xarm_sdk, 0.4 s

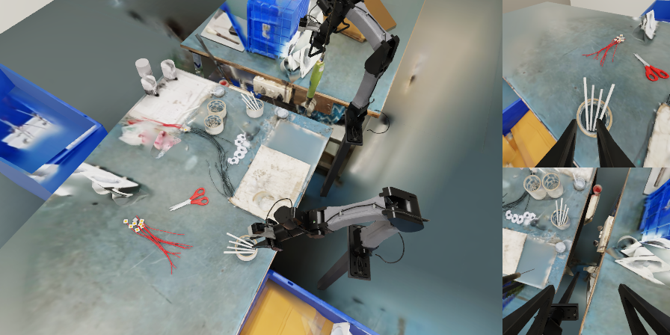R 268 -476 305, 46 1 -89, -3 -100 -2, 92. L 398 376 132, 79 27 -55, 31 -95 -2, 28. Camera 364 702 1161, 8 -52 -85, -99 -15 0
right.set_servo_cartesian([268.3, -475.5, 304.8, -178.6, -27.1, -2.2])
right.set_gripper_position(850)
left.set_servo_cartesian([398.4, 376.2, 132.3, -178.1, -56.5, 16.3])
left.set_gripper_position(260)

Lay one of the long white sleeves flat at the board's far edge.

left.set_servo_cartesian([413.7, 381.6, 130.3, -179.6, -62.4, 20.5])
left.set_gripper_position(249)
